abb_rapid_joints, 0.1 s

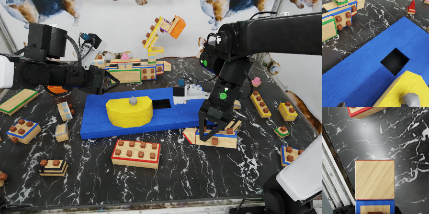R joints 20 84 63 -77 -25 -42, 174 -166 112, -29 33 -90, 82 -41 -41, 32. L joints -23 80 48 -2 22 1, 345 85 163, 55 -65 -52, -66 -72 20, 50. Camera -158 -35 505, 74 -4 -67, -6 -100 0
T_ROB_R: MoveAbsJ [19.7,84.4,63.0,-77.3,-24.8,-41.6], vmax, fine, tool0;
T_ROB_R: g_MoveTo 31.7;
T_ROB_L: MoveAbsJ [-23.4,80.3,48.2,-2.3,22.5,1.3], vmax, fine, tool0;
T_ROB_L: g_MoveTo 50.5;

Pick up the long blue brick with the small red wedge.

T_ROB_R: MoveAbsJ [23.1,82.1,60.8,-75.4,-20.0,-28.6], vmax, fine, tool0;
T_ROB_R: g_MoveTo 0.0;
T_ROB_L: MoveAbsJ [-19.3,80.7,53.6,-14.0,19.0,3.4], vmax, fine, tool0;
T_ROB_L: g_MoveTo 51.6;
